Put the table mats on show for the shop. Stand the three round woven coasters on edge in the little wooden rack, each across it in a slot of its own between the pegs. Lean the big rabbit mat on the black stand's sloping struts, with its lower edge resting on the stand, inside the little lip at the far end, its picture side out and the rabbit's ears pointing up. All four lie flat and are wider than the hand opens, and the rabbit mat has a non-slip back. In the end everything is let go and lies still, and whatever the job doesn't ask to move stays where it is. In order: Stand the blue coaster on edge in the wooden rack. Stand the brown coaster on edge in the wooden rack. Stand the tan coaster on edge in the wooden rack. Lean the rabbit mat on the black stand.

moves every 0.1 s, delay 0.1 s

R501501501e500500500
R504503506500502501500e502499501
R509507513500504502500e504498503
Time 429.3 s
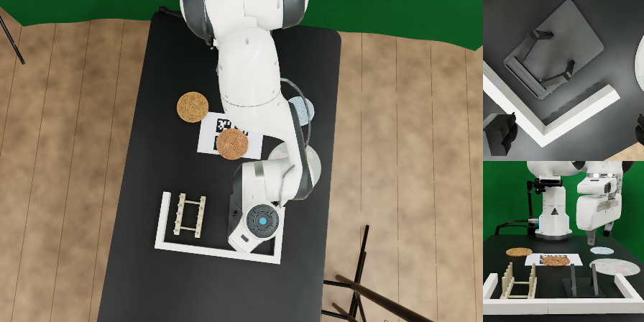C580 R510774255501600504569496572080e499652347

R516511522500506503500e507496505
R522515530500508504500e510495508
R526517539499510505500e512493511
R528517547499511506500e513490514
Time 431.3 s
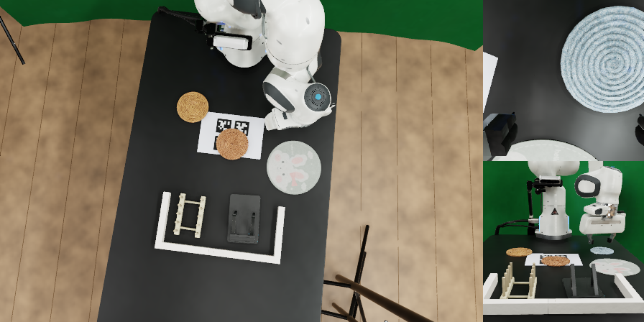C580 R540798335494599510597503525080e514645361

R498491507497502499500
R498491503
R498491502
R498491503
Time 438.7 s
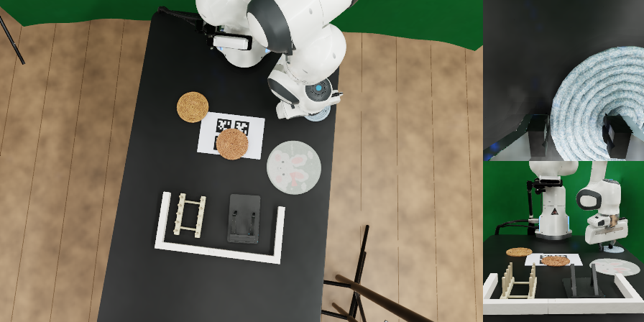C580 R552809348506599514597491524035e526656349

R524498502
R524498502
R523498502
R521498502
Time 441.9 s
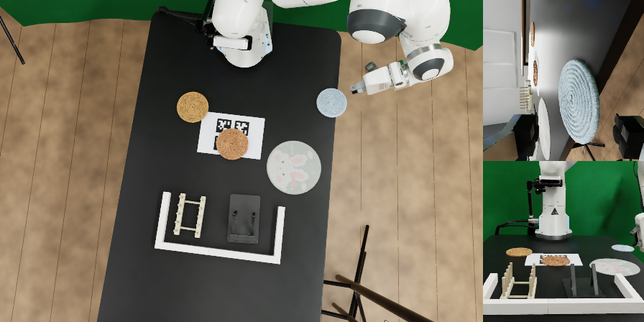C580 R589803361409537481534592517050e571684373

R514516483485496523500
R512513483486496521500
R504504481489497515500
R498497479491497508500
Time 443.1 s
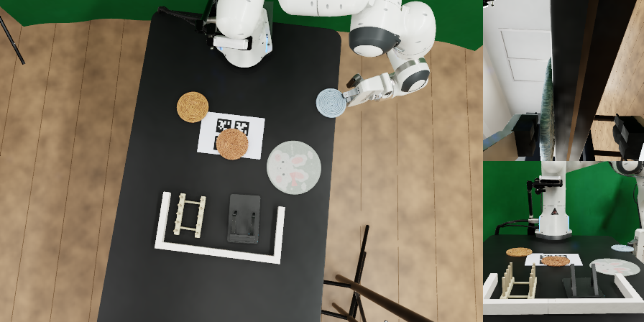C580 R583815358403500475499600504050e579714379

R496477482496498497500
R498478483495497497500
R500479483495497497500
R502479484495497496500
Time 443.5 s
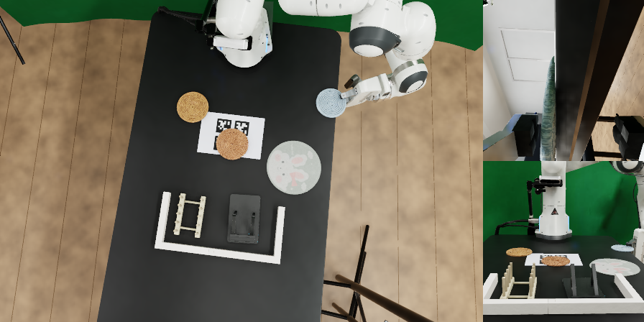C580 R580814357403500475498600505050e579712378

R503480485495498496500
R504480485495498496500
R504480485495498497500
R503481487496499497500
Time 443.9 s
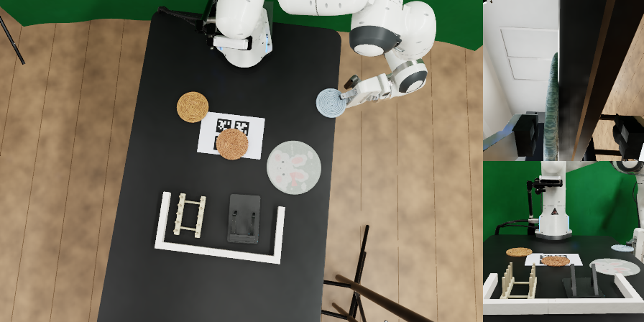C580 R580813356404500474499600503050e579710377

R503485492497500497500
R503491497
R502497501
R501502503
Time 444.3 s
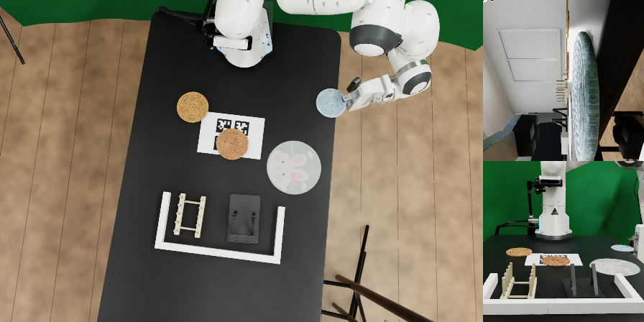C580 R581808352403502474502600500050e578706375

R500505503
R500505502
R501504500
R501504499
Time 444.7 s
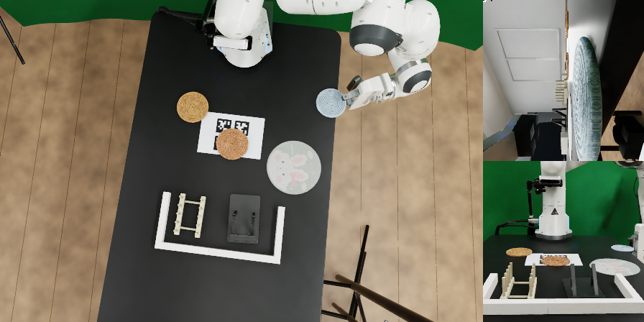C580 R581808353404502473502600500050e578705375

R501504499
R501503499
R502503499
R503502499
R503501499
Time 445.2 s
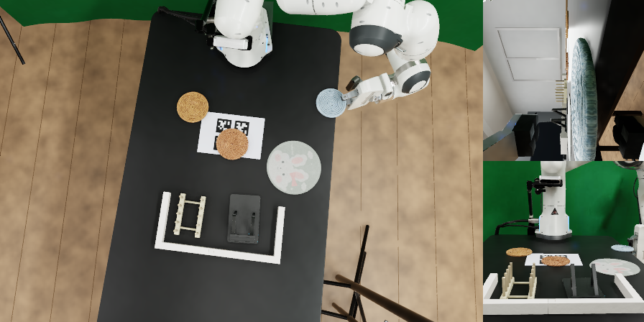C580 R580809353404502473502600500050e578705375

R503500499
R502499499
hold
hold
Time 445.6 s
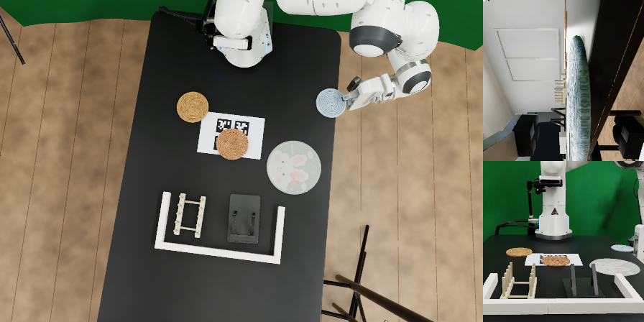C580 R581810353404503473503600500050e578706375

hold
hold
hold
hold
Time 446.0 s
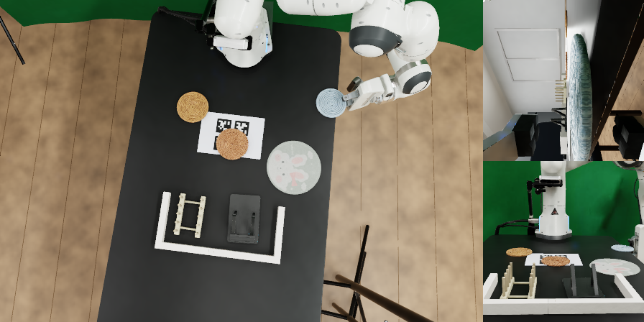C580 R581809353404502473502600500050e578706375

hold
hold
hold
hold
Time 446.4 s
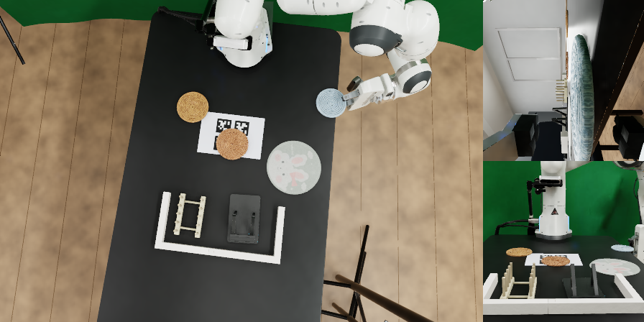C580 R581809353404502473502600500050e578706376

hold
R500500500501500500460
R500500501501500500460
R500500501501500500465
R500500501500500500484
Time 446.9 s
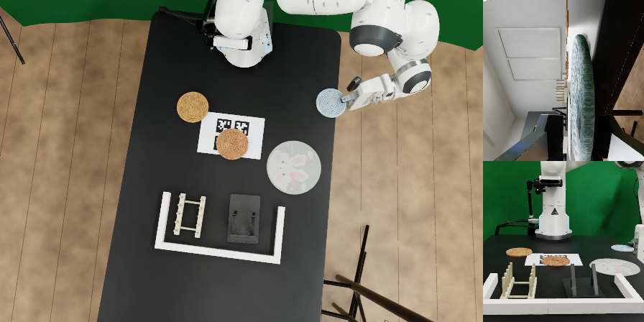C580 R581809353404502473502600500011e578706376

R500500501500500500495
R500500501500500500495
R500500500500500500495
R500495500
R500489500
R496475497499502498495
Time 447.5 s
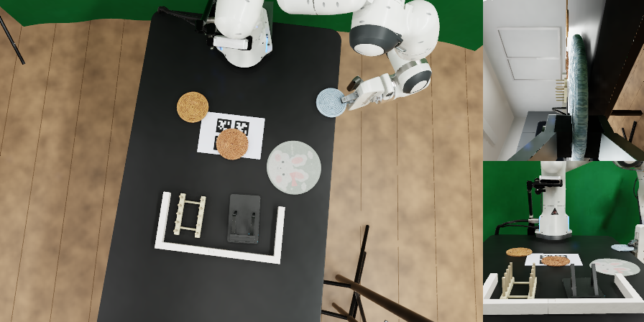C580 R581809353404501473501600500006e578706376

R493461495497504496495
R483447488494509491495
R472437483491514487495
R461436477488518483495
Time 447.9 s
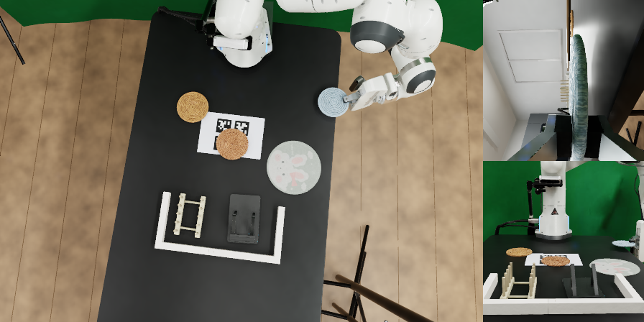C580 R581802351403502476503600497006e576699375

R453439473486520481495
R448451473487519481495
R447463476488517483495
R451474482489515485495
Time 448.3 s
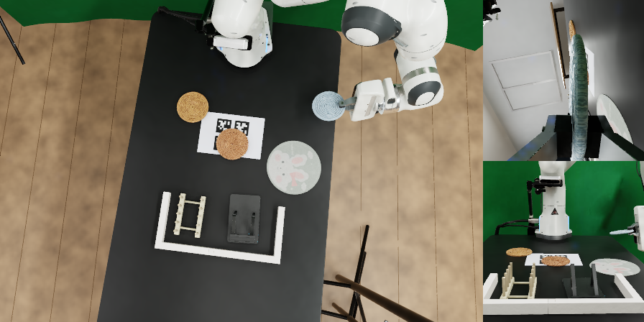C580 R572786341401514491516597483006e567680369

R453480484489514486495
R456483484488514486495
R458484484489513486495
R458483482489514486495
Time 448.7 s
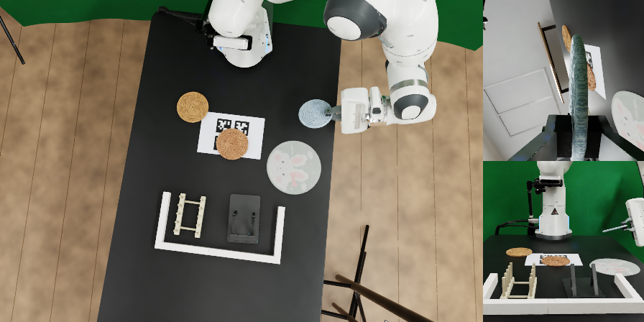C580 R560781333403525502524593471006e557668365

R457481481489515485495
R459481482489515486495
R458481482488515485495
R459481482488515485495
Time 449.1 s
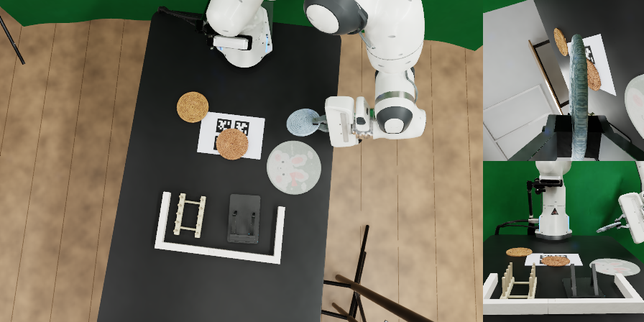C580 R551777326407535510529588461006e549661363

R460482483488514486495
R460483482488514486495
R459483480487513486495
R461485481488513486495
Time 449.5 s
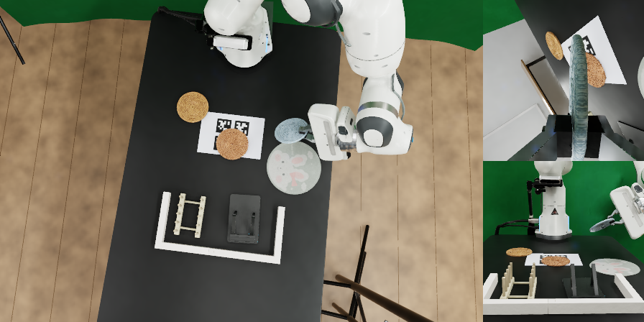C580 R540772317414548519532579447006e538653363

R460487479487513487495
R459490478487513487495
R460492478487512488495
R459494478487512488495
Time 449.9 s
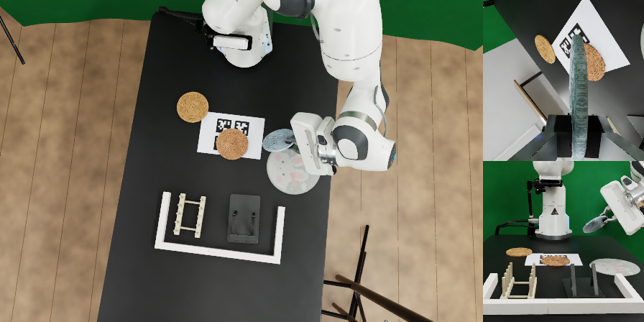C580 R529769308424560525533569436006e528648363

R459495477487512488495
R461496478487512488495
R461496477487512488495
R461496477487512488495
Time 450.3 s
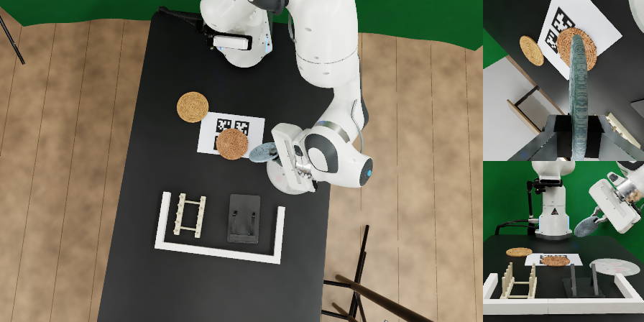C580 R518769299434570527531559425006e521646362

R462496478487512488495
R462496478488512488495
R462496478488513487495
R465497479489513487495
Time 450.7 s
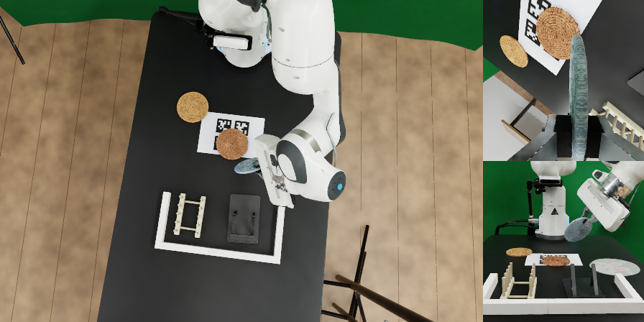C580 R508769291443578526528548417006e516645361

R466496478489513486495
R466496476489513486495
R468495475489513486495
R467495473489513486495
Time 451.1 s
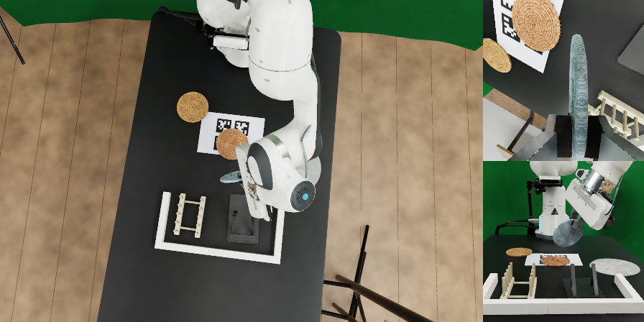C580 R496769283457587523521535408006e511645360

R466495471489513487495
R466497471490513488495
R465499469490513488495
R464501467490513488495
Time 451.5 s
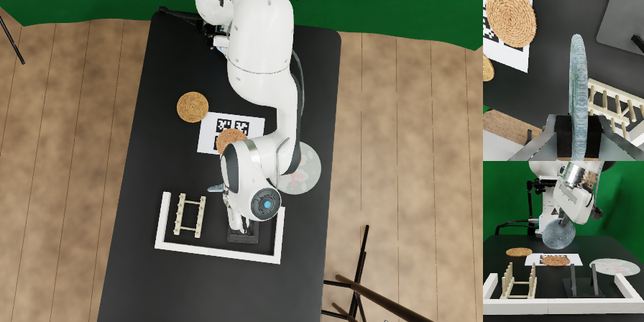C580 R486767275471594518512523403006e506645358

R464503467490513489495
R463504466490513489495
R462504465490513489495
R464504465490513490495
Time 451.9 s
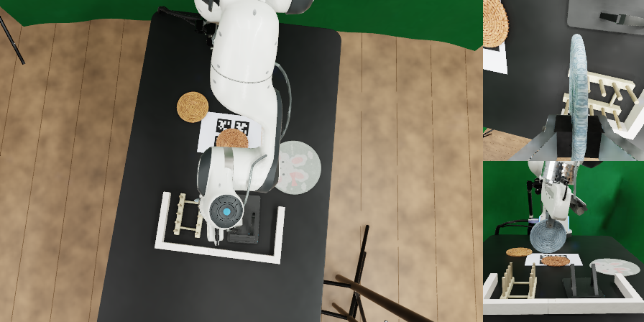C580 R475767266485598512502512401006e503647354

R465505465491512491495
R468506467492511492495
R472506470493509492495
R479506477495507494495
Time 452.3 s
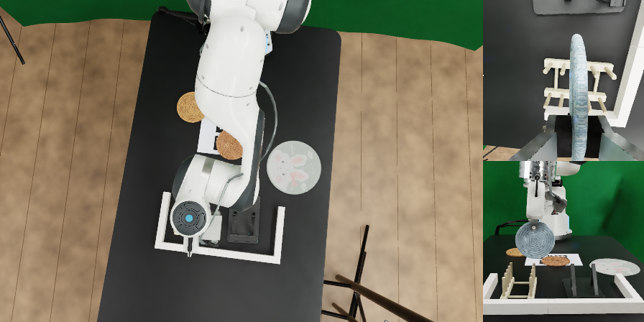C580 R465767258495600505491504400006e500650349

R483508480496505496495
R486508483497503497495
R488509485497502498495
R489508487498502498495
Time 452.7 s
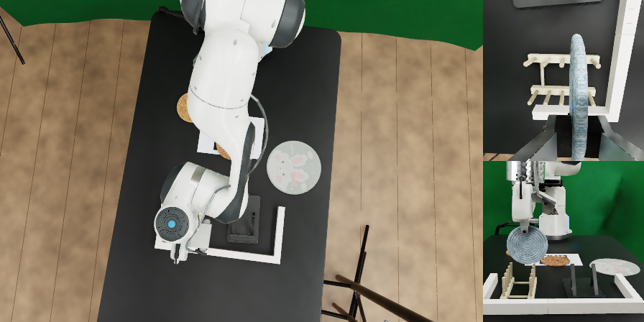C580 R460769253498600502488502401006e498653345

R489507488498502498495
R490506490498502498495
R491506490498502498495
R491506491498502498495
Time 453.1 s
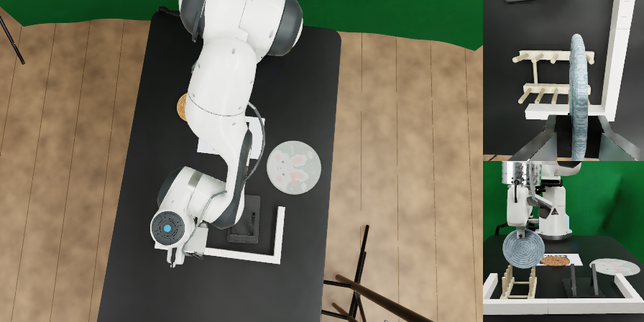C580 R458771251498600502487501401006e498656342

R491506491498502498495
R492505492498501498495
R494503494
R495502495
